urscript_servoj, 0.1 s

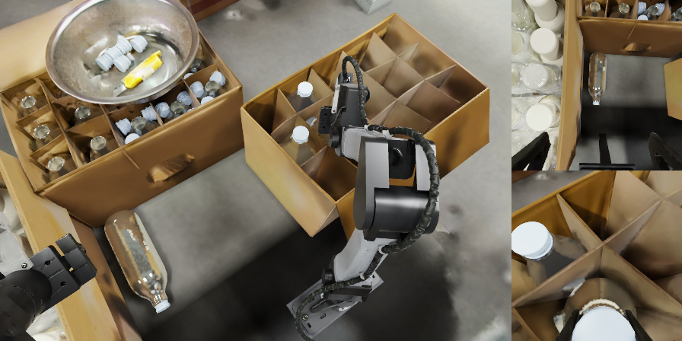R joints -38 104 49 10 0 0, 352 -446 355, 56 -44 -70, -62 -79 1, 40. L joints 13 77 99 -84 7 10, 274 215 626, 48 -1 -87, 2 -100 2, 93. Camera 58 6 1127, 33 -22 -92, -56 -83 0
servoj([-0.6642, 1.8149, 0.8632, 0.1721, 0.0057, -0.0029]) # right
rq_move(144) # right
servoj([0.2259, 1.3401, 1.7275, -1.4662, 0.1136, 0.1785]) # left
rq_move(1) # left

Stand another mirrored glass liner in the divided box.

servoj([-0.6632, 1.8624, 0.8362, 0.2405, 0.0090, -0.0052]) # right
rq_move(172) # right
rq_move(0) # left
